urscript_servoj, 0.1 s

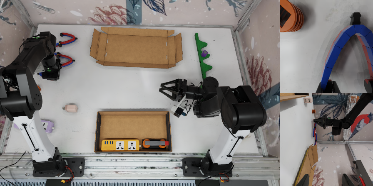R joints 5 114 32 81 -77 -93, 313 -119 120, 16 99 0, 1 0 100, 47. L joints 7 125 97 -63 -12 -86, 401 384 31, -6 20 -98, 100 5 -5, 13. Camera -12 -4 847, 38 -2 -92, 0 -100 2
servoj([0.0791, 1.9941, 0.5519, 1.4092, -1.3490, -1.6161]) # right
rq_move(126) # right
servoj([0.1235, 2.1884, 1.6987, -1.0997, -0.2075, -1.5015]) # left
rq_move(220) # left

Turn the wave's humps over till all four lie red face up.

servoj([0.0678, 1.9854, 0.5603, 1.4152, -1.3440, -1.6017]) # right
rq_move(123) # right
servoj([0.1253, 2.1151, 1.8736, -1.3296, -0.2042, -1.4931]) # left
rq_move(255) # left
